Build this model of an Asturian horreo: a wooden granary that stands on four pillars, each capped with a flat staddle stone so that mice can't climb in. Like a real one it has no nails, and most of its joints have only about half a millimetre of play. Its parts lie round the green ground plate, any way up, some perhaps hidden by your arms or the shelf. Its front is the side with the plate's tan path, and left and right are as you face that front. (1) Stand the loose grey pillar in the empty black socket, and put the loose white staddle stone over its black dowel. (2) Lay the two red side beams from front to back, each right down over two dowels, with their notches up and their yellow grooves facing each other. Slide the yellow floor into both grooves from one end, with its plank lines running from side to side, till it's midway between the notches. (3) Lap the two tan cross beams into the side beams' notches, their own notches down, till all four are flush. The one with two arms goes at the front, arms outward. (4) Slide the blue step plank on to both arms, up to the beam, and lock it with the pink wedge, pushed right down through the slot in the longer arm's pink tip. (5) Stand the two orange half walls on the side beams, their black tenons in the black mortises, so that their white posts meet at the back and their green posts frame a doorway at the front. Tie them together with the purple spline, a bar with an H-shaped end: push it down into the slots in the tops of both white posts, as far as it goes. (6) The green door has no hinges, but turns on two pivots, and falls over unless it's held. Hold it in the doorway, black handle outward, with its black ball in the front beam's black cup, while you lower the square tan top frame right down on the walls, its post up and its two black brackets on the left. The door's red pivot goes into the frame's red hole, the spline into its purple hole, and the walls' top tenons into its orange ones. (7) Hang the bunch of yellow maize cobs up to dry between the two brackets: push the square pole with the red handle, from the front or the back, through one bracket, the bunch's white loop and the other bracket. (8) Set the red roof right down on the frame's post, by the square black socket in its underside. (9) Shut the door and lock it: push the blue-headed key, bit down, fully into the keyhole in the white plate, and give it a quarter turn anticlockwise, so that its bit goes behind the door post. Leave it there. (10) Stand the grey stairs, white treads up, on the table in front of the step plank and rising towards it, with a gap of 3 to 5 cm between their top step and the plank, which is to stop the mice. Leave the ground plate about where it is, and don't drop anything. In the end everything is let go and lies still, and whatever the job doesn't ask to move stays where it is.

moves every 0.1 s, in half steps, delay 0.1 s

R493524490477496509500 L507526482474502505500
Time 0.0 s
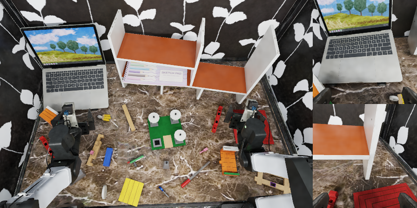C560 R592678348523528593597494478096 L421669338480527594598513517097

R485546477455492520500 L512550465447504509500
R483524477453492523500 L518532457441506511500
R483492481459494526500 L520504457447508511500
R487480473461496522500 L519494449449508509500
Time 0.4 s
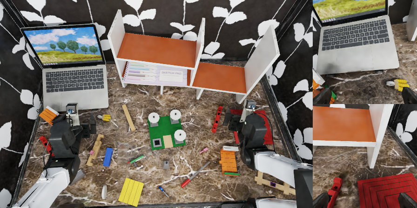C560 R590679346516545588599498483096 L424670335483544588598518510097

R488480461459496522500 L519496439448506507500
R487480447457496518500 L520494429446506503500
R487476439455496518500 L520490421446504501500
R486470429453494513500 L517486411446502497500
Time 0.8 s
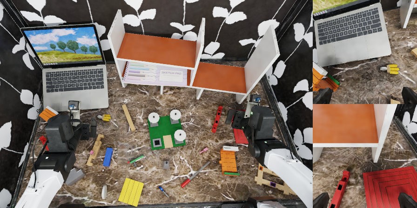C560 R588673342509560579599503486096 L428666328486561578598521502097

R488464421453494511500 L517482403446500493500
R487462409451492509500 L516480395445496487500
R487460401452492507500 L520476389443494483500
R486458389448488505500 L522470385441490479500
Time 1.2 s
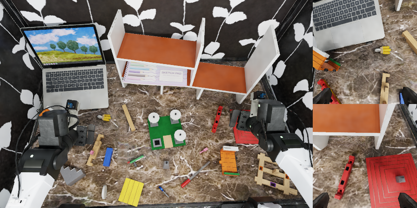C560 R586665333504575566599504489096 L430659317488576563598517498097

R486454381448486501500 L524466383441486475500
R487448377448482499500 L524466395443484475500
R487442375448478495500 L523466407447482475500
R488442387454478496500 L519468439463486482500
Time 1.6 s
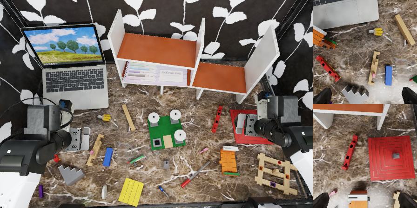C560 R585655320500587550600503494096 L433651306494589545600506502097

R487446401460476494500 L514466465479488487500
R488458431472480496500 L509480476486492491500
R486462459482484497500 L505490482490496495500
R491476475490488497500 L505498484492498496500
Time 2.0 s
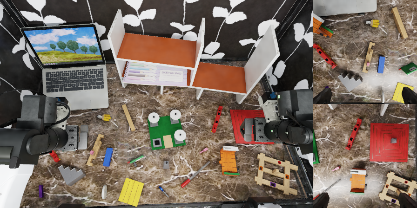C560 R584646311498592539600501502096 L434647303496592538600502506097

R493486482494492500500 L503500486494498498500
R495494484494494500500 L503496488
R495494488496496500500 L503496490
R495492490 L502496492
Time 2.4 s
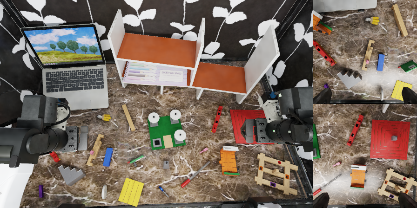C560 R583645310498593537600501504096 L435647302496593536600501506097

R494492492 L502496496
R496492494
R498494496
hold
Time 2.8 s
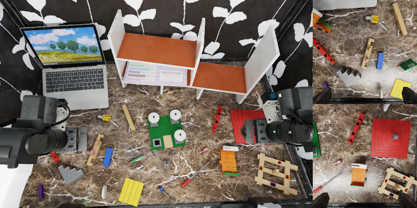C560 R583644309498593536600500505096 L435646301497593536600501507097

hold
hold
hold
hold
R476524505488486507500 L531508516502524498460
